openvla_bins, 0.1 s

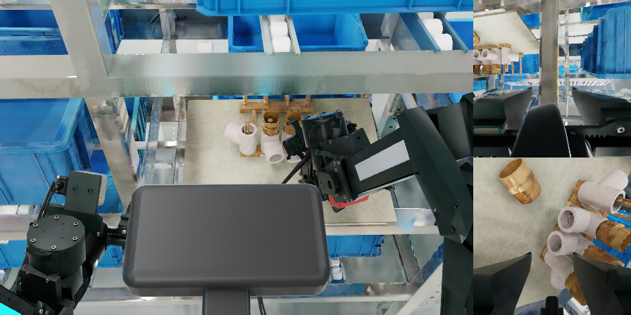R 118 9 895, -13 -8 99, -45 -88 -13, 47. L -191 69 752, 14 -51 85, -99 -14 8, 64. Camera 799, 0 -55 -83

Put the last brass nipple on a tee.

123 133 130 124 135 100 146 128 128 128 128 128 128 192
